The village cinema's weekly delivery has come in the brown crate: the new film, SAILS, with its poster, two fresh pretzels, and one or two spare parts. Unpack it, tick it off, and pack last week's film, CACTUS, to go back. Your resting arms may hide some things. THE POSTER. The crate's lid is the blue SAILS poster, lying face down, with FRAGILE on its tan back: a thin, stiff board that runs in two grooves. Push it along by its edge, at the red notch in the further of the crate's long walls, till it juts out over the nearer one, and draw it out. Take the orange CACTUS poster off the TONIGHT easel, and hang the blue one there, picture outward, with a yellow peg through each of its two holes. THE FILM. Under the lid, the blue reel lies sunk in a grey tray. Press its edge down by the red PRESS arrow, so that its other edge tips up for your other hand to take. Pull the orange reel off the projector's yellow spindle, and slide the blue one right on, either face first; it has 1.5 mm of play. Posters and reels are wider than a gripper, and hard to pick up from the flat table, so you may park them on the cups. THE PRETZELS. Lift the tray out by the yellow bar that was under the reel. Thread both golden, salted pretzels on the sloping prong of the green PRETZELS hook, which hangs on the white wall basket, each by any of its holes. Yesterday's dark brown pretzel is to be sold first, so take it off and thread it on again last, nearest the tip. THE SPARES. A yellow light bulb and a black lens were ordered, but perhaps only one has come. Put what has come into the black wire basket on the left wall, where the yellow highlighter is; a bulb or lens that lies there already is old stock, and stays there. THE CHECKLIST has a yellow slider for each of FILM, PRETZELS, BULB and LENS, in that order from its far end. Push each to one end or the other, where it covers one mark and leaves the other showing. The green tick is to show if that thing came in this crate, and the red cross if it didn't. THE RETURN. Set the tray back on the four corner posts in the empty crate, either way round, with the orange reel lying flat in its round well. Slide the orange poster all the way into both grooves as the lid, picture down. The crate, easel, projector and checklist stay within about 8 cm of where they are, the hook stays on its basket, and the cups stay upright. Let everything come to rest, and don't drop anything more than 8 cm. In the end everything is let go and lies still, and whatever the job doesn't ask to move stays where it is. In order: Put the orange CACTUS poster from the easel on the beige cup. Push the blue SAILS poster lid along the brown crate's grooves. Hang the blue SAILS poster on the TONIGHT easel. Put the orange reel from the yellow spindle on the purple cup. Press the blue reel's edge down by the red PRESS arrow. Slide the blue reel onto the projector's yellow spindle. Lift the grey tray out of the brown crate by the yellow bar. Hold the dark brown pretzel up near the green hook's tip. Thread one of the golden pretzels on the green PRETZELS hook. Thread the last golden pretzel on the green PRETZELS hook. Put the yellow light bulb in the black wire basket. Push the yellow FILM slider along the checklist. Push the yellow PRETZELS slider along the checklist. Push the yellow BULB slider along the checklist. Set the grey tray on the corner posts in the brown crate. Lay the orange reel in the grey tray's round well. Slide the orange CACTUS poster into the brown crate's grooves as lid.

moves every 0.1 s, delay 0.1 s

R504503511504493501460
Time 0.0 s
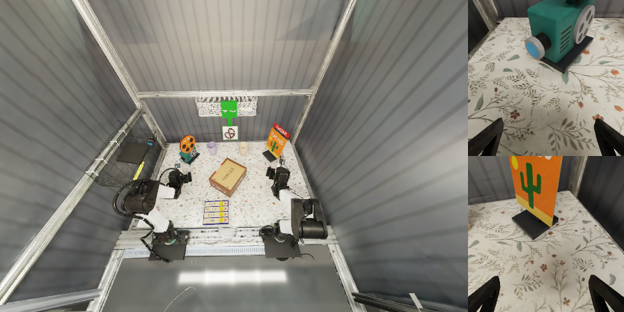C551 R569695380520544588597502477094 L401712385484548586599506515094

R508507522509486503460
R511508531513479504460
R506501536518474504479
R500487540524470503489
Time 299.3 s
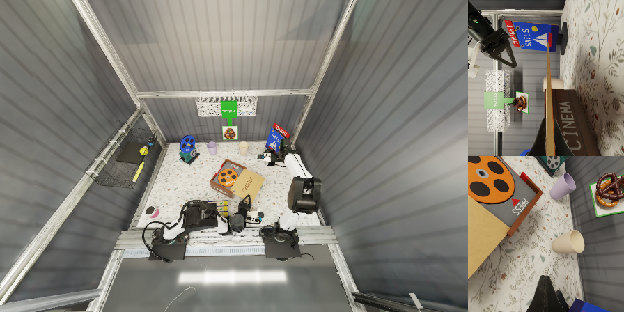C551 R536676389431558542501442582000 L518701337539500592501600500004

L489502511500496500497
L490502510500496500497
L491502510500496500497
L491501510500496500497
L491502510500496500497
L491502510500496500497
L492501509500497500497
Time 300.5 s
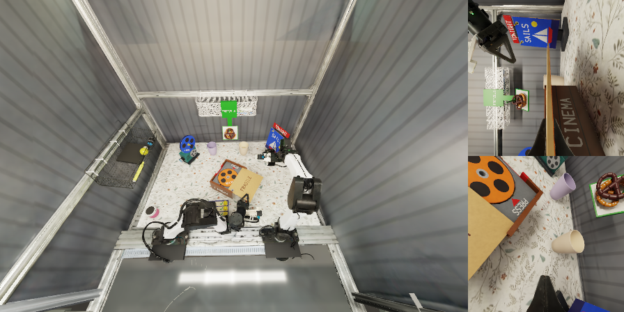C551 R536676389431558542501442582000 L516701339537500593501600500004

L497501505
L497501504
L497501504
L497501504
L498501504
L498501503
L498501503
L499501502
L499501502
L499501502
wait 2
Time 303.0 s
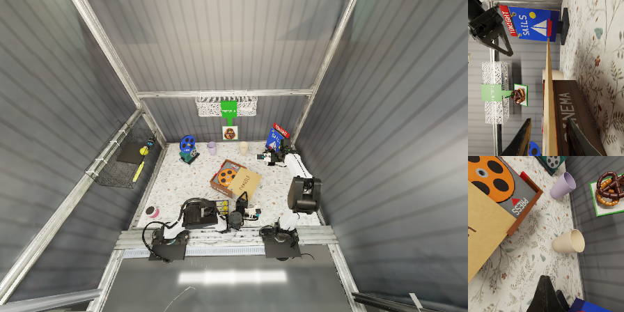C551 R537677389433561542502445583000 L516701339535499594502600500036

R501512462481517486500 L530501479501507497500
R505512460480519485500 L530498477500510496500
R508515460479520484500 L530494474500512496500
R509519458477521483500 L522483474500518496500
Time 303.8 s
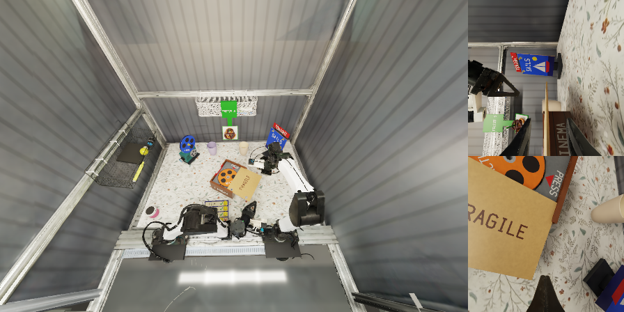C551 R534682369465589530518475595000 L526698324562502578500600498036

R514513463483518485500 L467463508489501491500
R513510467485516486500 L461480513486494493500
R512507473489513489500 L466493512488493496500
R511505474490512489500 L462495514487491497500
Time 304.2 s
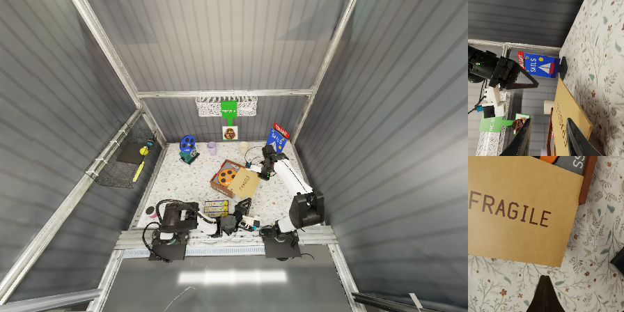C551 R535686360478596519529487595000 L516689325563506577506599488036

R510505473489513489500 L457495516486489497500
R508505471488513488500 L449494518484487497500
R508506470488513487500 L447493518483486496500
R509507471488514487500 L445498516482486497500
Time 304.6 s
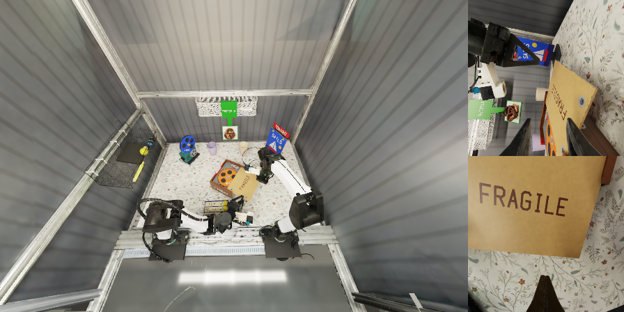C551 R535688354488599511537494593000 L505687329557515581509597476036

R510507473488514487500 L446504514482486499500
R510515478489511489500 L445508513482486501500
R509521483491507491500 L444509512481486502500
R508526486493504493500 L443510510481487502500
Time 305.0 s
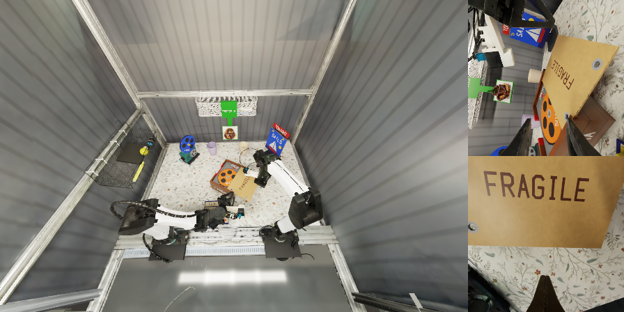C551 R535690349495600503546499589000 L491685333548528583514591462036

R507521488495502494500 L443508509481488501500
R506513492497501495500 L444508507481489501500
R505507495499501496500 L447507506482490501500
R506505494499500496500 L449503506482490499500
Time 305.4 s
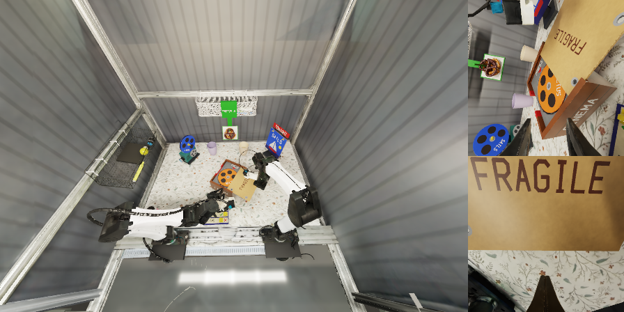C551 R535694347497600500548501588000 L478683336540539583519585451036

R506506493498500496500 L450498506483489498500
R507505492498500495500 L455493506485490496500
R506504493498500496500 L459486508487490495500
R504502495 L459483510488490494500
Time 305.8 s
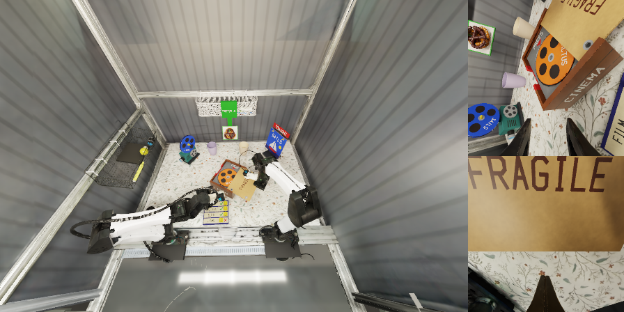C551 R536695347499600500548500588000 L462682340531552580527575440036

R503501497 L459481511489489494500
R502500497 L471486506492493495500
R501500497 L472487505493493495500
R501500498 L468487507493492495500
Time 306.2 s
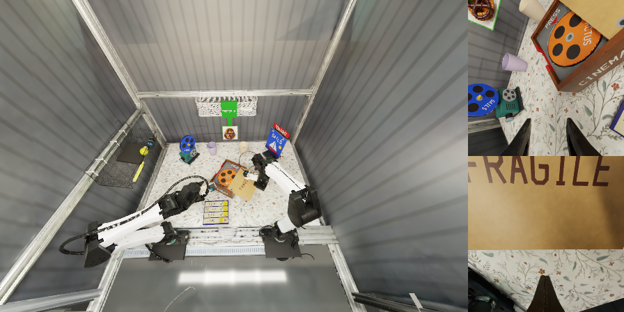C551 R536695346501600500548500588000 L452678344526558577536569437036

L460481513493488494500
L469480509495491494500
L469484506493493495500
L466489504490494496500
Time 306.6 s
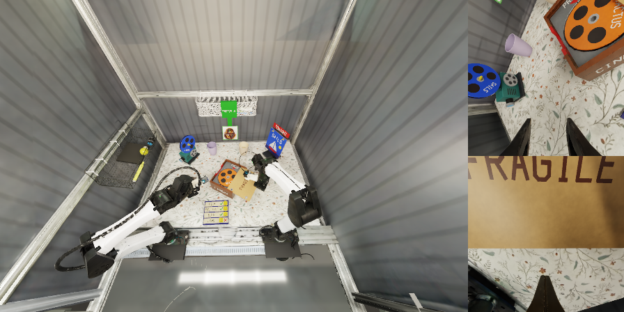C551 R537696346501600499548500588000 L441674348519562576546562437036

L462490505489493496500
L474491501492496497500
L481495499492499498500
L484497498492500498500
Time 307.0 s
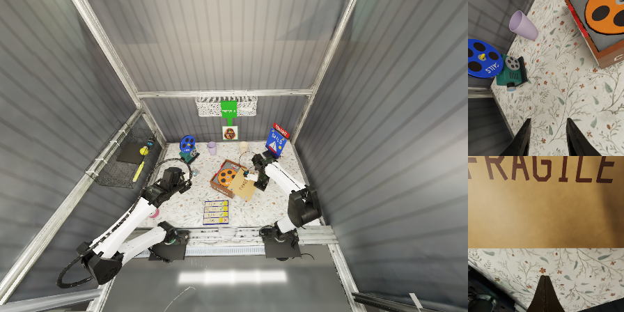C551 R537696346501600499548500588000 L430672351514569571554555436036

L482494500493498498500
L484492500495499498500
L488493499496499498500
L490493498497500498500
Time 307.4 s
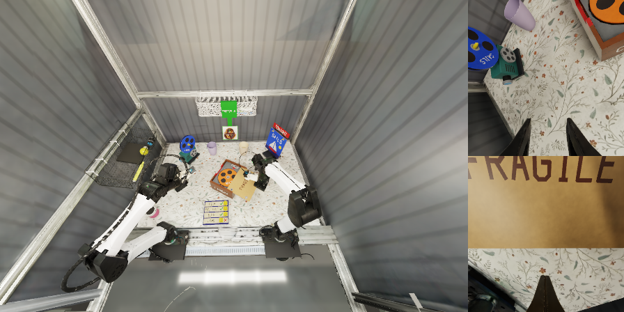C551 R537696346501600499548500588000 L424671352512574566557549434036

L491494498497500498500
L491493499498499499500
L491493500498499499500
L491493499
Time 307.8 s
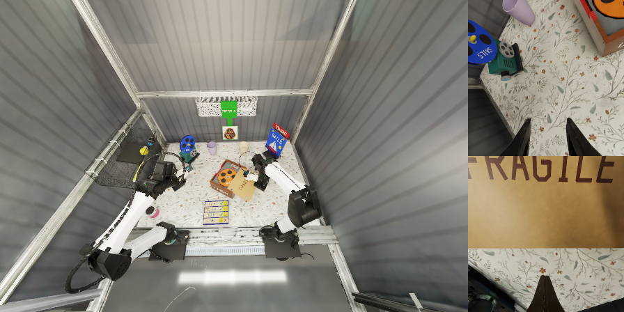C551 R537696346501600499548500588000 L422671353512576563558546433036

L493493499
L496493498
L499493498
L498493498
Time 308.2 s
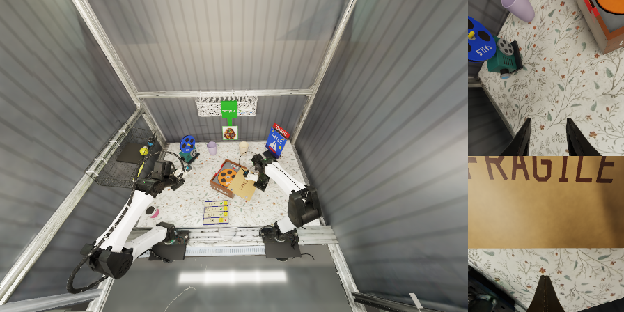C551 R537696346501600499548500588000 L420671353512577562558545433036

L498493499
L498493499
L498493499
L499495499
